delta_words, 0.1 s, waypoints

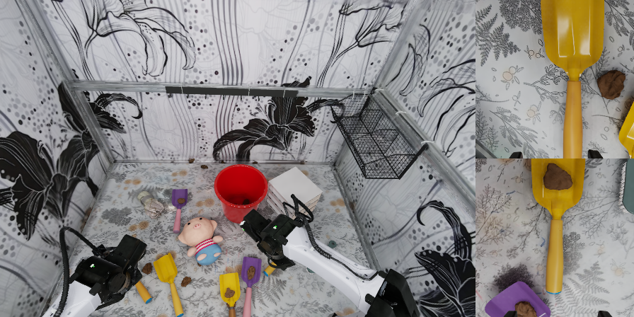R 154 741 290, 24 94 25, 71 0 -70, 50. L -319 771 209, -25 94 23, 70 1 72, 41. Camera 893, 2 73 69, 100 -3 0

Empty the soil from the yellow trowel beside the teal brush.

R left 5 down 8 away 5 tipaway 0 close 1 L away 1 tipaway 0 open 1
